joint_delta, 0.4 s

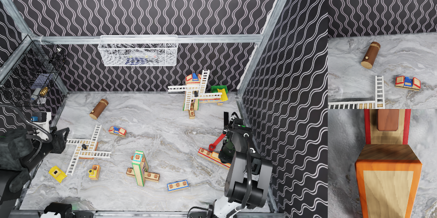R joints -17 93 60 -57 0 102, 261 -388 61, -1 0 -100, -87 50 0, 31. L joints 1 42 62 -45 1 0, 251 280 338, 90 -9 -43, -9 -100 1, 45. Camera -101 -108 914, 62 1 -79, 1 -100 -1

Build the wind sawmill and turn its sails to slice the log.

R496536500487494498469 L500500500500500500501
